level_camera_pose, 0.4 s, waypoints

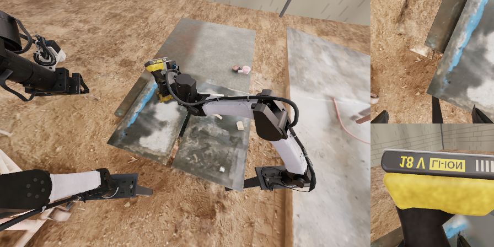R -104 439 488, -65 7 76, 76 16 63, 44. L -361 332 302, -3 90 43, 100 -1 9, 82. Camera 648, 2 87 49, 100 -2 0
R474610372435507576576516563044 L410583325497590543600499509082

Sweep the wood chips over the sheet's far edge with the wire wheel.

R476613374437507578577517561000 L410583325497591542600499509082
